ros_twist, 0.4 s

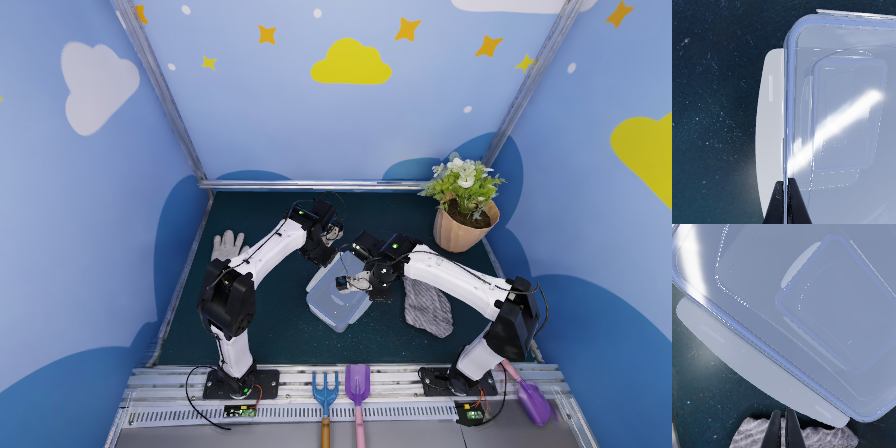R 209 -61 141, 7 10 -99, 100 6 7, 0. L 313 75 136, 10 -25 -96, -61 -78 14, 0. Camera -136 69 885, 63 -3 -78, -2 -100 3

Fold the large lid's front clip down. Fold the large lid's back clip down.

right_twist: {linear: {x: 0.001, y: 0.002, z: -0.004}, angular: {x: 0.00, y: -0.01, z: 0.00}}
right_gripper: {position: 0.000}
left_twist: {linear: {x: 0.000, y: 0.000, z: 0.000}, angular: {x: 0.00, y: 0.00, z: 0.00}}
left_gripper: {position: 0.000}
